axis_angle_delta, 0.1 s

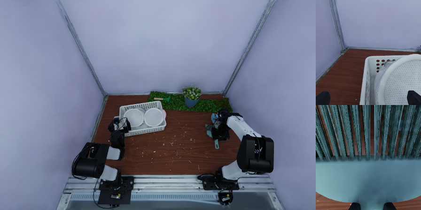R 239 -333 70, -4 0 -100, -19 -98 0, 28. L 351 322 141, 98 21 -6, 21 -98 -5, 93. Camera -140 35 881, 65 2 -76, 0 -100 -3

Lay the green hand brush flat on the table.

right position: -2.4 1.7 0.4; rotation: 0.00 -0.34 0.94 4.6; gripper: 2.4
left position: 0.0 0.0 0.0
